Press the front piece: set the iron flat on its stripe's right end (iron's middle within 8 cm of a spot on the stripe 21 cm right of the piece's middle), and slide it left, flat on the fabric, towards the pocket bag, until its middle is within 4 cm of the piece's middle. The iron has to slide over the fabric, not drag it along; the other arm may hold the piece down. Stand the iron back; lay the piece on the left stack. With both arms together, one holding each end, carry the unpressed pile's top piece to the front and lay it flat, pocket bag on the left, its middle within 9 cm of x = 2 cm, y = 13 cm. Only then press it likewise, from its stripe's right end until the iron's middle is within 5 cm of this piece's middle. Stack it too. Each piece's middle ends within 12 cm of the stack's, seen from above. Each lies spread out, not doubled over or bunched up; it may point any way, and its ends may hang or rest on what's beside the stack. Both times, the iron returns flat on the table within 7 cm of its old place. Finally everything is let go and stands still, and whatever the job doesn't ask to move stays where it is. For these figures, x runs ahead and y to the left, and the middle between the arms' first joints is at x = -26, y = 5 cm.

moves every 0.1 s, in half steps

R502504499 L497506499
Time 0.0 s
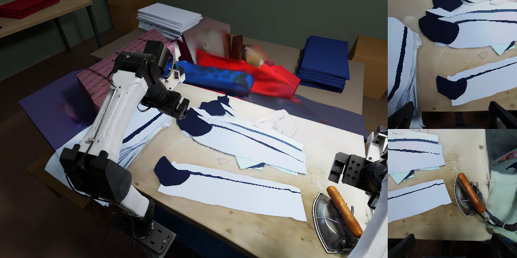C546 R596618321522588542587501451095 L483618388524588540586500449095

R505508497500496500500 L496514500
R512520496500492500500 L490530498500498500500
R517526494500488500500 L487536500502496499500
R521534494502482499493 L478546500505494497490
R525536497504476498493 L475552503508494498490
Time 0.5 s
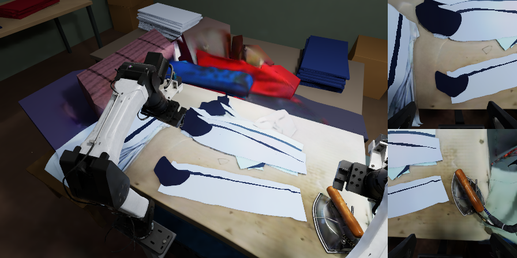C546 R599624319519590539589501454090 L480628386521591536587499452088

R528540497503472496493 L476560505508494498489
R528540497504468496500 L478560509508494498494
R529544499504466496495 L478562513510494497491
R530546501505466497500 L476562514510494497493
R530548503504466498494 L476562514512496496490
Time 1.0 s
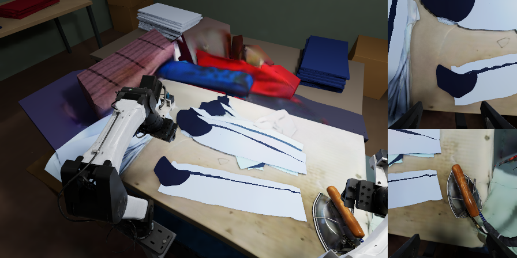C546 R606634315514590541594501466082 L474645384518592535590499457072

R530548503504466498500 L478560513512496496494
R530548501504466498494 L478560513512496496491
R529550499505466497500 L478560515510496497494
R529550499506466499495 L478562515510496497491
R526548498504468500500 L478562515511496499494
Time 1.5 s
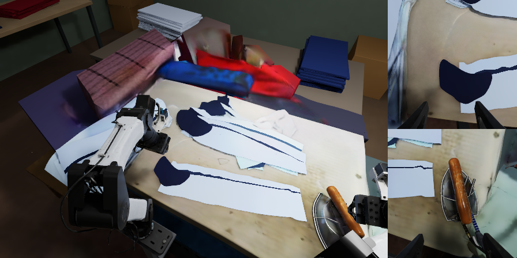C546 R613644313507591542598501481073 L468662383515593534593498463058

R517532503504474500500 L487536515513500498500
R511530504504476500500 L488528517513500498493
R508526503504478500500 L489522519514500497493
R509530500505480502500 L487530513510498497500
R504524500504484503500 L492522511508500498500
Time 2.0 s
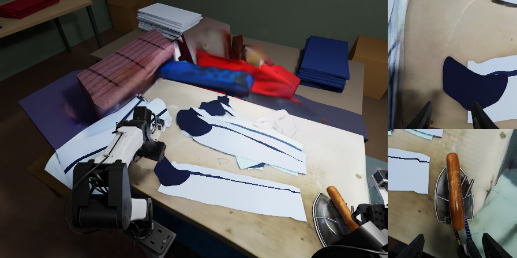C546 R617650312504591542600499492073 L465671383514592535594499465050

R503522501504486504493 L495514513508500498495
R501516502504488504493 L497514513508502498495
R501518502504490504500 L495518509505500497500
R498516501504490504500 L495518507
R496516502504490504500 L495514507
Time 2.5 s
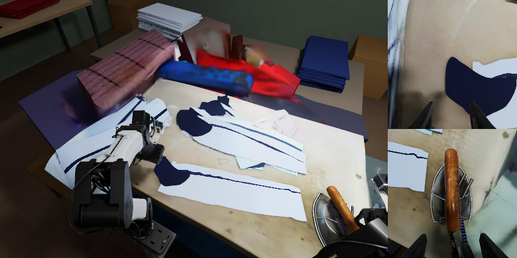C546 R619653311503590543600498497066 L463674384514592537594500466046

R496516502504490507500 L496514506
R496516502504492507500 L498516505
R495514503504492507500 L498514505
R493508504505494506500 L500508504
R491504504504496507500 L501502506
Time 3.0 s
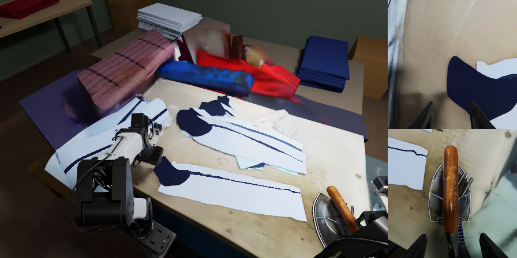C546 R620655311502590543600498500066 L462677384514592538594500466046

R488504504504496507500 L503500505
R488504504504496507500 L502500504
R488504504504496507500
R488504504504498507500
R492504502503500505500
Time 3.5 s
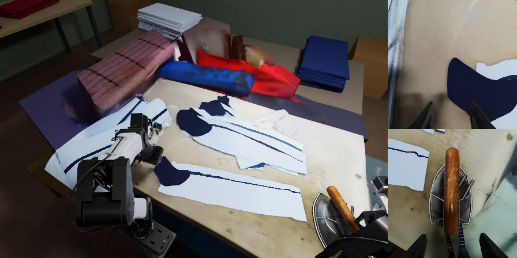C546 R620655312500590544600499501066 L462677384515591539594499466046

R494502501
R495502498
R496500497
R497500499
hold
R499508503
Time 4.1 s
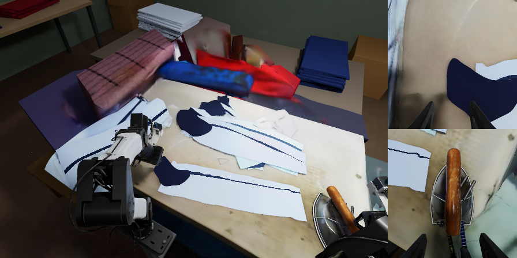C546 R619655312499589545600500501066 L463677384515591539594499465046

R498514505
R500532513
R506544521
R511556530500504496500
R514562538500504496500
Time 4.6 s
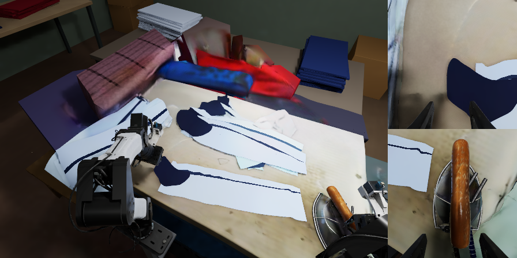C546 R617664313496590544600504501066 L463677384515591539594499465046

R519562538501506493500
R523560538500506491500
R524544531502506490500
R526532525501506488500
R524516517499506489500
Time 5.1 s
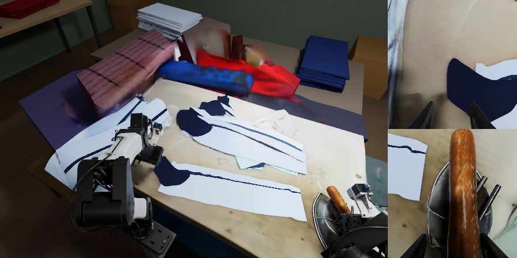C546 R617674318496589544600504500066 L463677384515591539594499465046

R520506513500504491500
R516502510499504494500
R512502507497504495500
R512502505497502495460
R509502505497502495460
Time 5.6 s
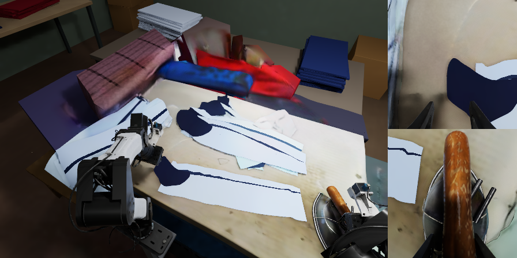C546 R619674319499589545600502498039 L463677384515591539594499465046

R509502505498502496460
R501502502498500501469
R498502501498500501469
R498502501498500501469
R498492501
R498482501
R499458503
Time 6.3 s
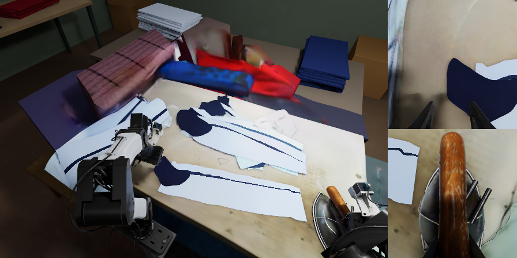C546 R619674319500589545600501498031 L463677384515591539594499465046

R502434504
R502424504
R502416504
R505420506508502494490
R510422515513502491490
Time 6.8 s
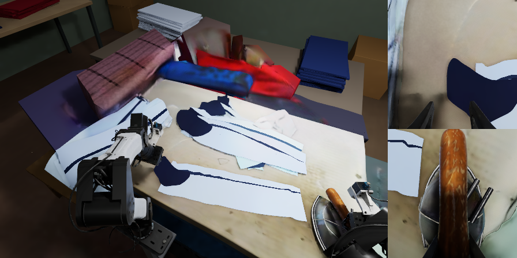C546 R618673316495593537600506498031 L463677384515591539594499465046

R517426521517500489490
R518426522518500487490
R518426522518500487490
R518426522518500487490
R519428524520500486490
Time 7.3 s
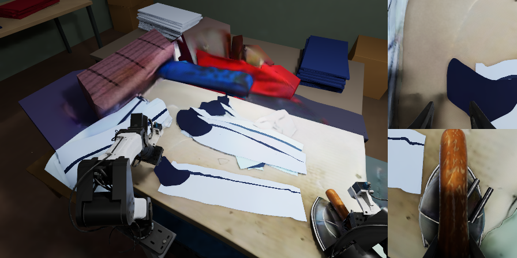C546 R617672315494594535600508498031 L463677384515591539594499465046

R520436526520500486490
R520444526522500485490
R517454525521500488490
R512468521516498492490
R509484518513498494490
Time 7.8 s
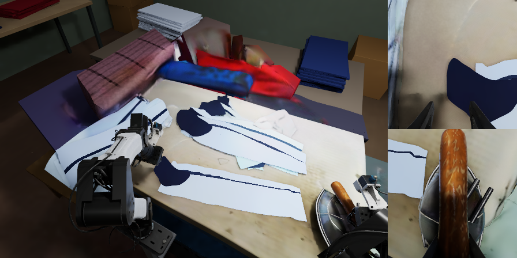C546 R618664318498591540600503497031 L463677384515591539594499465046

R509496513507498496490
R507500510505498497490
R508500507
R508500507
R505502506
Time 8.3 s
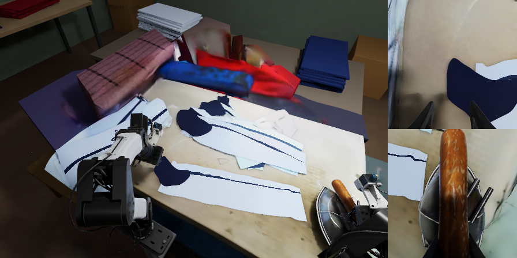C546 R619664319499591542600502498031 L463677384515591539594499465046

R504502504
R503504501
R500504500
R500504500
R499504498
R495504503498494501490
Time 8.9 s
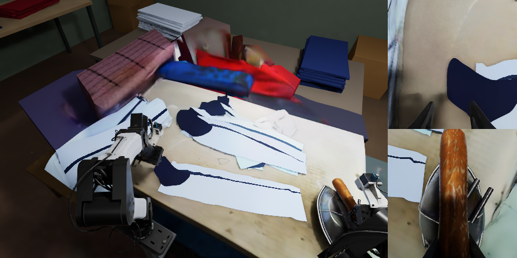C546 R619664319500590543600502498031 L463677384515591539594499465046

R489504505498490501490
R476504514498480501490
R463504520498472501490
R446506531499460503490
R433506535498450505490
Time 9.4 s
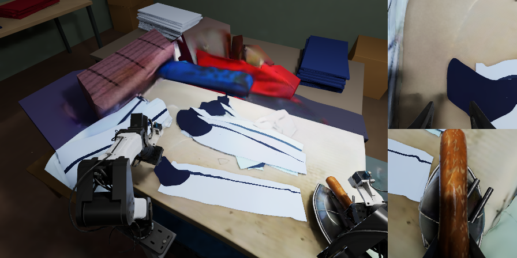C546 R616664322497590543599498511031 L463677384515591539594499465046

R425506537497446508490
R422504536497444508490
R424506535497444508490
R426506535497444508490
R426508530495446509490
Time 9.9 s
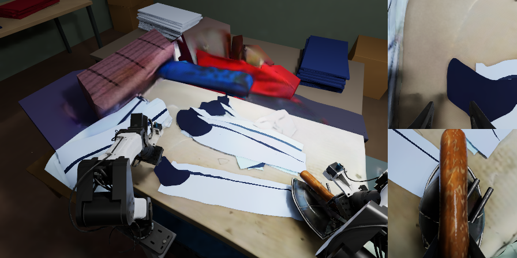C546 R605663330484590541590496543031 L463677384515591539594499465046

R425508528494446510490
R421508526493446512490
R417508526491444513490
R412510526491446513490
R409514523489446514490
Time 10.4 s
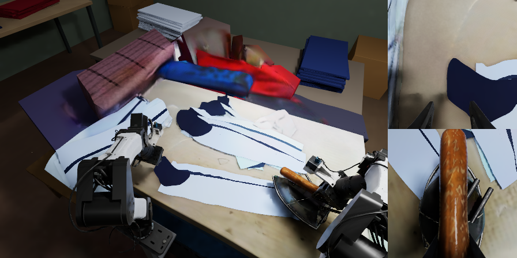C546 R596664339475590535573494568031 L463677384515591539594499465046

R410520520487450515490
R414524516487456515490
R422524510487464515490
R430522503487470515490
R440520501487476515490
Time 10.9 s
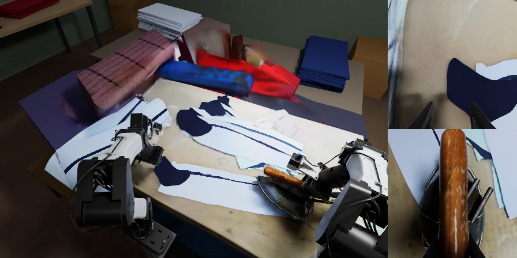C546 R587666345469591528558495581031 L463677384515591539594499465046

R446518500487478513490
R447518497488480512490
R446518495488480512490
R451516491488482512490
R450518489487480513490
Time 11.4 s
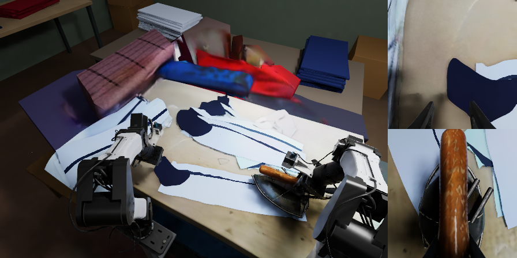C546 R585667348468591528555494583031 L463677384515591539594499465046

R450520489485480514490
R450520489487480513490
R451516486487482513490
R455514482487484513490
R456512479487484513490
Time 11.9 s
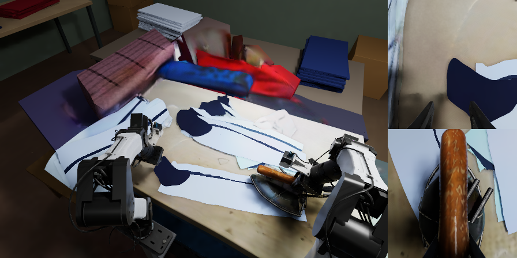C546 R584668349467591527553494585031 L463677384515591539594499465046

R456512479487484513490
R456512479487484513490
R456512479487486513490
R461510479487488513490
R467506478488492512490
R475502477490494512490
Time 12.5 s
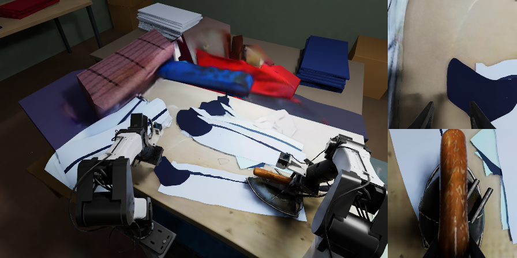C546 R581670349465591523548497588031 L463677384515591539594499465046

R480498481492498511490
R483496484493500508490
R486496489495500507490
R488498493496500506490
R491498495498502505490
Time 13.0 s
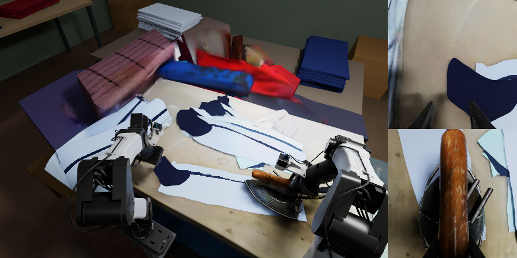C546 R580670348463591520547500588031 L463677384515591539594499465046

R492498497
R493498499
R493498499
R495506498
R496512500
R491524500
R487538502
R474544506
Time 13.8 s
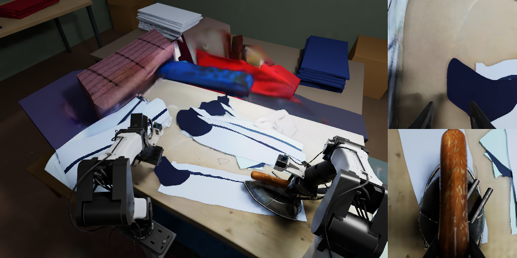C546 R579672347462591519547501589031 L463677384515591539594499465046

R461542511503502505490
R444530517504502504490
R430522521504500504490
R411522524504500504490
R402520524505498506490
